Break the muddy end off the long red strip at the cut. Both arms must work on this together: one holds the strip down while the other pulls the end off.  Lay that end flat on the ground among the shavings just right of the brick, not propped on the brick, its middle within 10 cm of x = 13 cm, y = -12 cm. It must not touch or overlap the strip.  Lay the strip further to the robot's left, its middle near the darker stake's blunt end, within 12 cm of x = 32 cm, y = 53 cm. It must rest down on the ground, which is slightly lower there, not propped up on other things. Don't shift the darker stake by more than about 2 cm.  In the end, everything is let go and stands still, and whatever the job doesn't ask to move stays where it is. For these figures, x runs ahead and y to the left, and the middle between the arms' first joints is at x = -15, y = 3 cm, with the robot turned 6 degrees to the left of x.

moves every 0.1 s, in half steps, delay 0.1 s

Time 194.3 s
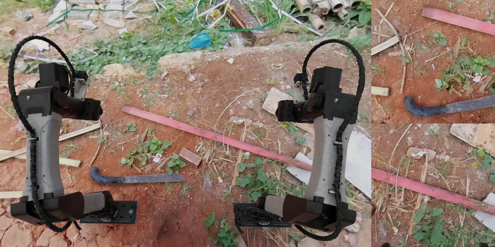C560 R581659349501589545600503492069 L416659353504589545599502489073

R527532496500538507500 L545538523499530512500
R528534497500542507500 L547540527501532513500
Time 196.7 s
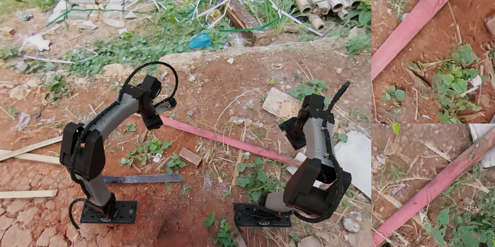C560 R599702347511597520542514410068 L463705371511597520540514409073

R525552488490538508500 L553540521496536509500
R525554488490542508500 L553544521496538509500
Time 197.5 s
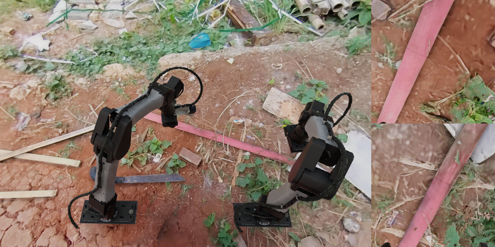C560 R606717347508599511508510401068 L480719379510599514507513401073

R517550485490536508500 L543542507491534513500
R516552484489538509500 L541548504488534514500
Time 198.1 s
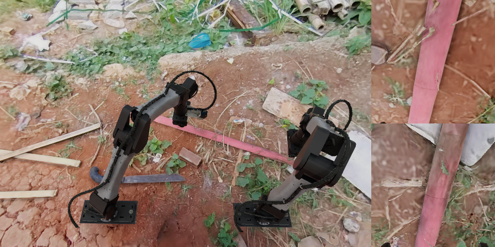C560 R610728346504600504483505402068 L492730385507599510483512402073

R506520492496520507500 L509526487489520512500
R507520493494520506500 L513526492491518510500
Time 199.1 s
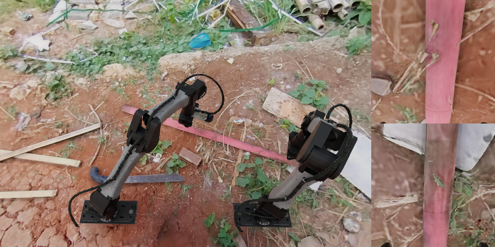C560 R612735345501600501468502405068 L499735388504600508467508406073

R500502493495506504500 L492512480490504508500
R498502492495504504500 L492512480491504506500
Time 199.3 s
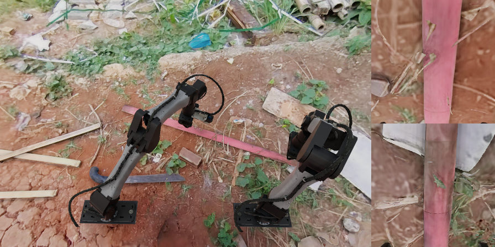C560 R612735345501600501467502406068 L499736387503600507466508406073

R498502492495504504500 L492514480491504506500
R498502492495504504500 L492514480491504506500
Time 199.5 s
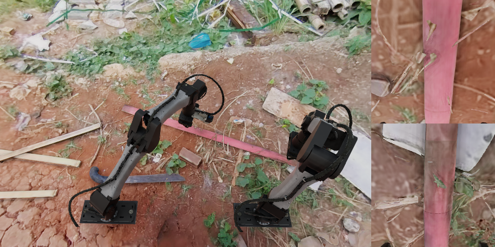C560 R613735346501600502467502406068 L499736387503600507466508406073

R498502492495504504500 L492514480491502506500
R498502492495504504500 L492514480491502506500
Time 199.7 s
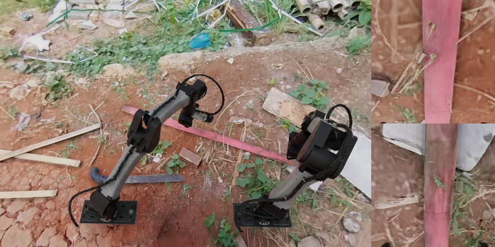C560 R613735346501600502466502406068 L499736387503600507466508406073

R498502492495504504500 L492514480491502506500
R497502491495502504500 L492514480491502506500
R496502492 L492514480491502506500
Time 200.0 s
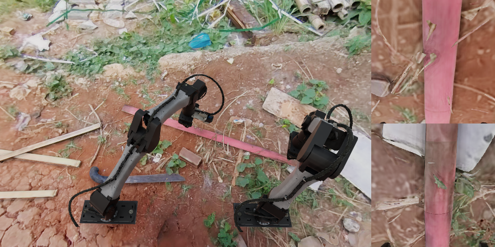C560 R613735346500600501466501406068 L499736387503600507466508406073

R496500492 L492514480491502506500
R496500492 L492514480491502506500
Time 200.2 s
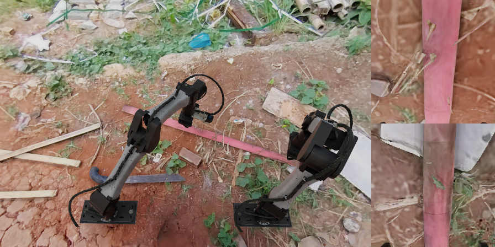C560 R613735345500600501465501406068 L499736387503600507466507406073

R497500493 L494514484491502506500
R496500495 L496512488494502506500
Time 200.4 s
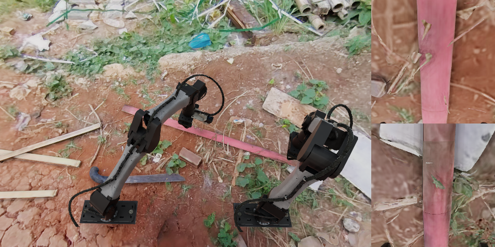C560 R613735345500600501465501406068 L499736386502600505465505406073

R496500495 L498506496
R496500495 L502494501
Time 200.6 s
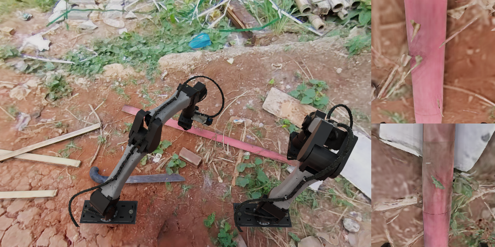C560 R613735345500600501465501406068 L498738384500600502465502406073

R496500495 L504488505
R496500495 L503488507
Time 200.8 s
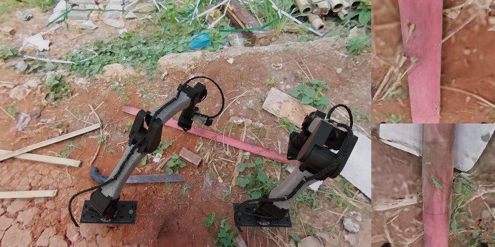C560 R613735345500600501465500406068 L498739384499600502465501406073

R496500495 L503490507
L503488507
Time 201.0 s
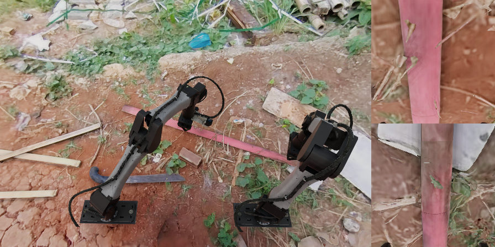C560 R612735345499600500465500406068 L498739384499600502465501406073

L503490507
L503490507
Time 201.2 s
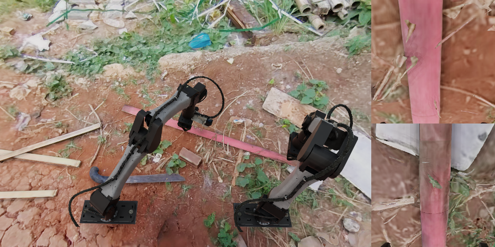C560 R612735344499600500465499406068 L498739384499600502465501406073

L503488507
L503488507
R511516495 L507508507
R521532490 L510526509
R533554484500502500500 L517550511
R537562484 L519568511502502497500
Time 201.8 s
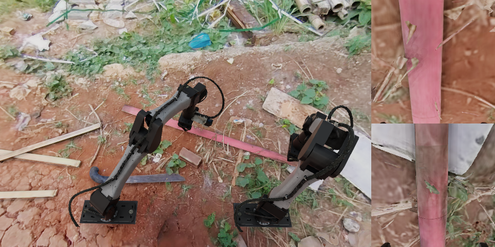C560 R613737344498600499464498407068 L498739384499600502465501407073

R533562486 L519568511
R520544492504494498500 L517540514505502496500
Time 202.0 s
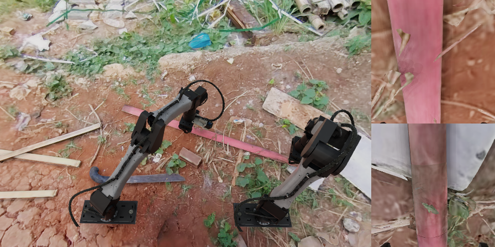C560 R617742342498600498461497408068 L499746384498600501464500407073

R512538496505494496500 L514528515506500494500
R507534500505494496500 L513524513506500494500
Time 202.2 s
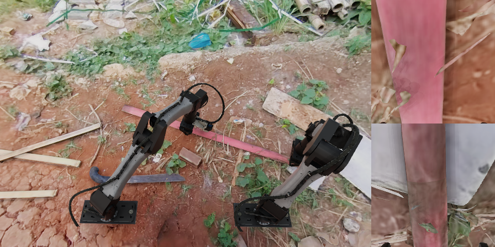C560 R619746341498600498461497408068 L499750384498600501464500407073

R506538499502494497500 L511526512506500494500
R504536498 L507530507
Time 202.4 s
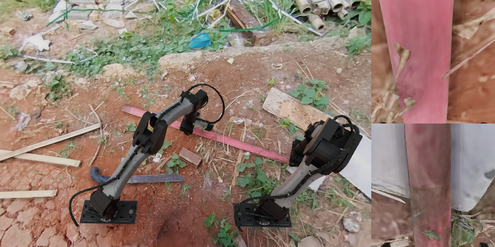C560 R619747341498600499462499408068 L500751384499600502464501407073

R502532497 L506530506
R503526495 L506528506
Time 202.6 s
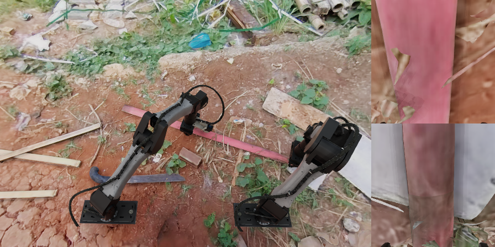C560 R620750341498600499462499407068 L500753385499600502464502407073

R502526494 L507524507
R501526491 L506522506
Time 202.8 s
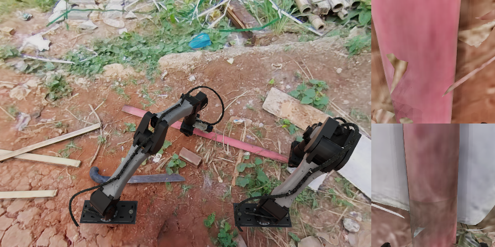C560 R620752342499600500462499407068 L500755385500600502464502407073

R500526493 L506522506
R498520492 L507516504
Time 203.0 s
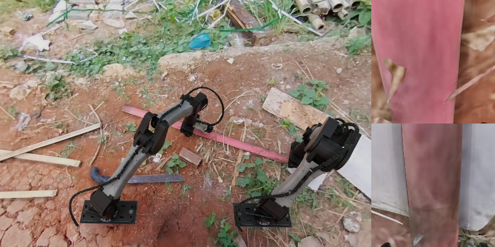C560 R620753342499600500462499407068 L500757385500600502464502407073

R500514493 L505510503
R500508493 L505510503
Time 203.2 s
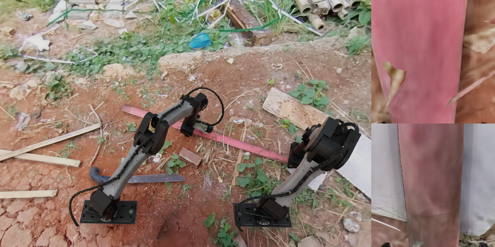C560 R620754341499600500462499407068 L500757385500600503464502407072

R498508492 L505510503
R496508492 L505510503
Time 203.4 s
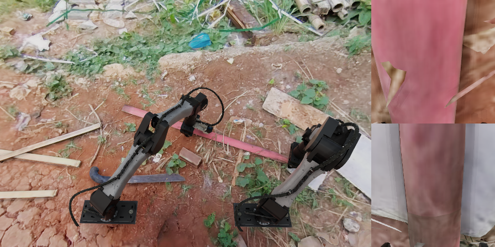C560 R620754342499600500462500407068 L500757385500600503464502407072

R496508492 L505510503
R496508492 L503510502
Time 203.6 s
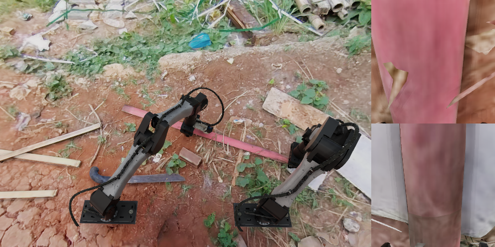C560 R620754342499600500462500407068 L500757385500600503464503407072

R497508491 L502510501
R497508491 L502510501
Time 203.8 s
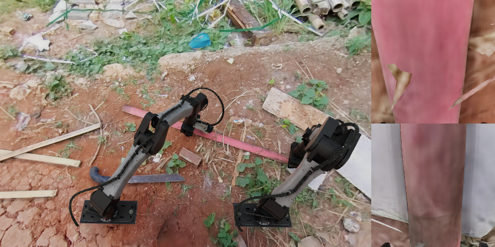C560 R620754342499600500462500407068 L501757385500600503463503407072

R497506493 L500510500
R499506494 L500510500
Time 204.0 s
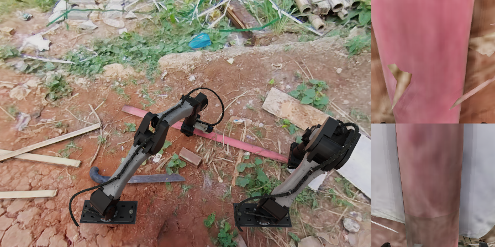C560 R620755341499600500463500407068 L501757385500600504463503407072

R499506494 L500510500
R499506494 L501510498
R499504494 L500510500
R497506493 L501510498
R499504494 L501510498
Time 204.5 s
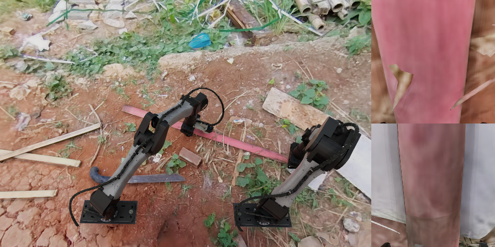C560 R620755341499600500463500407068 L501757386501600504463504407072

R499504494 L500510500
R499504494 L500510500
R499504494 L501510498
R499504494 L500510500
R499504494499498502460 L500510500499500502460
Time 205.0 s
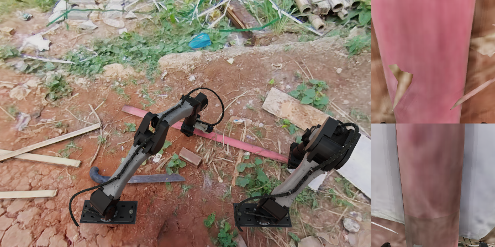C560 R620755341499600500463500407068 L501757386501600504463504407072

R499504494499498502460 L501510498499500502460
R498502496500500500460 L498510496497500501460
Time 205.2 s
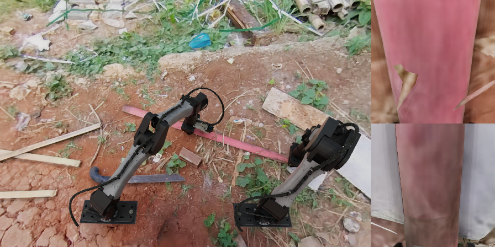C560 R620755341499600500464500407043 L501757386501600505463505407049

R498502496500500500464 L497510493496500502460
R498502496499500502464 L497510493496500502460
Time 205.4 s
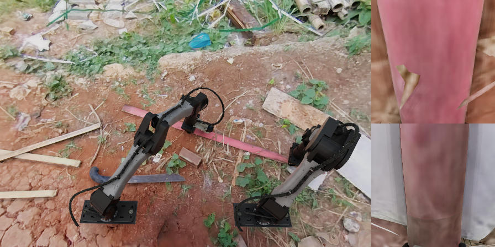C560 R620755341499600500464500407037 L501757386501600505463505407043

R498502496499500502464 L497510493496500502460
R500500493498506496490 L497510493
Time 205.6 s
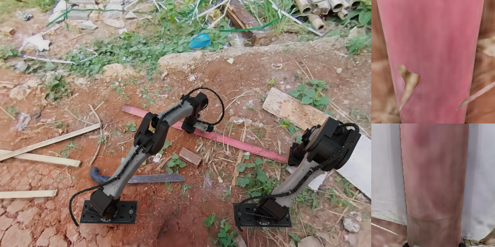C560 R620755341499600500464500407037 L501757386501600505463505407043

R501496488496512492490 L497510493
R502494482494518491490 L497510493
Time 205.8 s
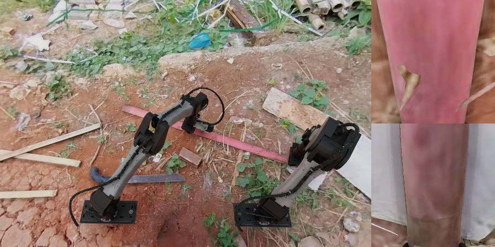C560 R620755341499600500463500407037 L501757386501600505463505407043

R505490479494526491490 L496510492
R506486473492532490490 L496510492
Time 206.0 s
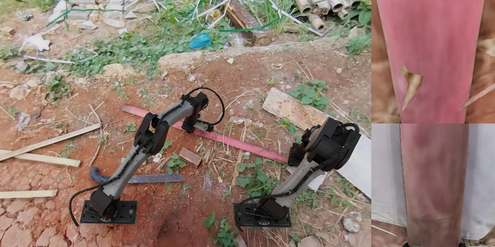C560 R620755341500600500461500408037 L501757387501600505463505407043

R509482470491538489490 L494510491
R512478465492544490490 L495510489
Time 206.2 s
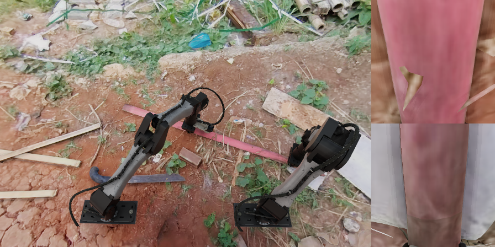C560 R620755340500600500458500409037 L501757387501600505463505407043

R517474464492548490490 L494510491
R521466461493550493490 L494510491
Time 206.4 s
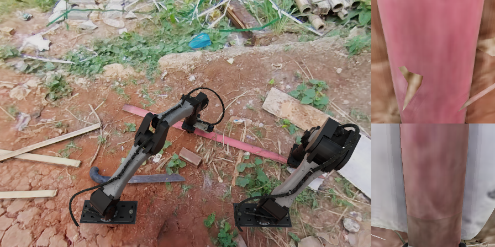C560 R620755338501600499451499413037 L501757387501600505462505408043

R528458466494546491490 L494510491
R528446476498534492490 L494502491
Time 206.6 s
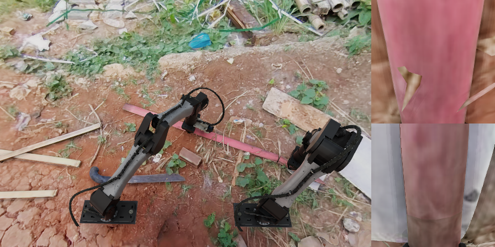C560 R621755335500600497442497419037 L501757387501600505462505408043

R525440485501522496490 L494494491
R522436493502514497490 L494470491
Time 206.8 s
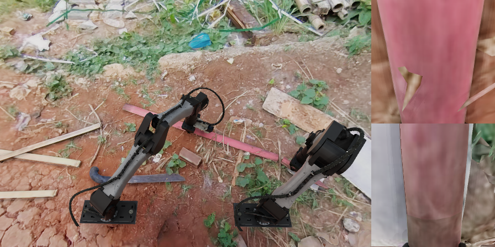C560 R622752333501600496435497424037 L501757387501600505462505408043

R521432497504508498490 L494446491
R515438503504506498490 L496434492
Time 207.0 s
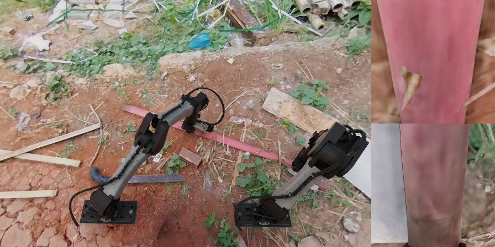C560 R623750332500600496434497425037 L501757387501600505462505408043

R510448507 L501424498
R506458506 L510422509504498493490
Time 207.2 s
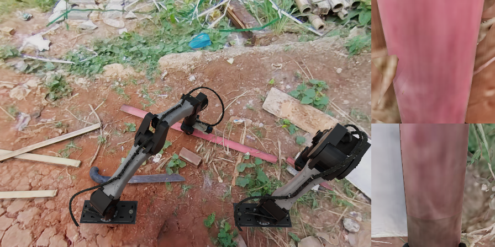C560 R625747332500600496432497426037 L499756384497600501462500407043

R503464507504502501490 L514424515508498491490
R506464509506502499490 L517420518509498490490
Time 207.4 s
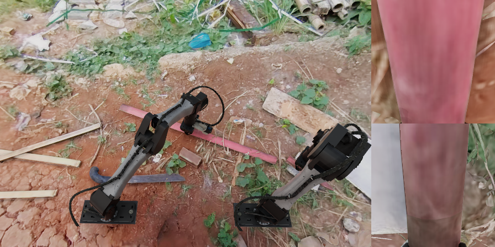C560 R624745331499600495432496427037 L498755383496600498462497407043

R509462511507502497490 L519416522512498489490
R511462512508502496490 L521410526513498487490
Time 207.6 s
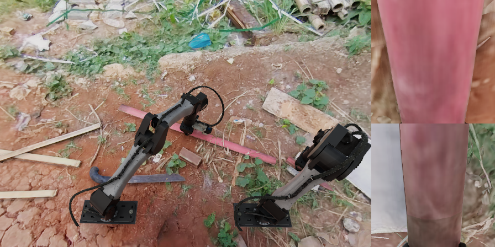C560 R624745331498600495432495427037 L498755382495600497462496407043

R511462512508500496490 L523408527513498487490
R509464511508500496490 L524406528513498487490
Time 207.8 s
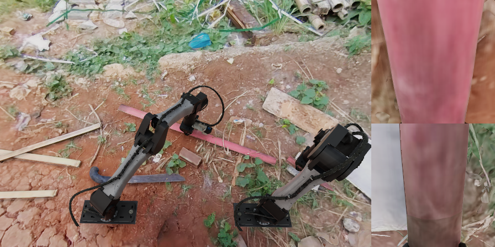C560 R624744331498600495432495427037 L498754382494600497463495407043

R509468511506500494490 L523412527513498487490
R511470512506500494490 L519428522512498489490
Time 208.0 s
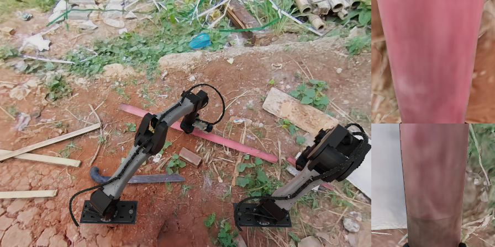C560 R624743331498600496432496427037 L499750383496600498463497407043

R509472511505500496490 L514440515509498490490
R509472511505500496490 L513442516509498490490
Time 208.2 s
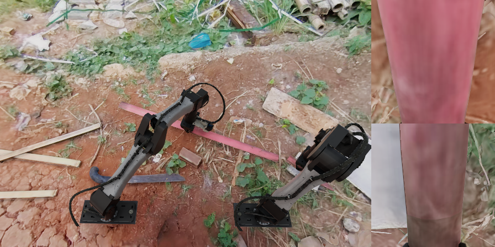C560 R624743331498600496432496427037 L499750384496600499463497407043

R509472511505500496490 L515442517509498490490
R511472512506500494490 L518438520512498489490
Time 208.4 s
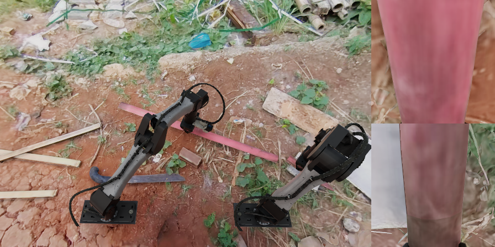C560 R624743331498600496432496427037 L499750383495600498463496407043

R509472511506500494490 L518438520512498489490
R509476511506500494490 L518438520512498489490
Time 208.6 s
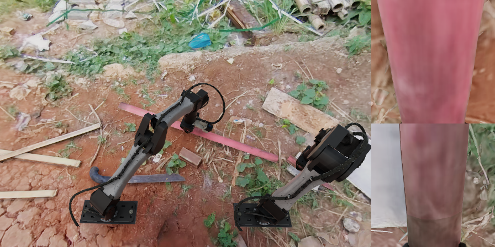C560 R624743331498600496432496427037 L499750383495600498463496407043

R509480508 L517438521512498489490
R507482507 L517438521512500489490
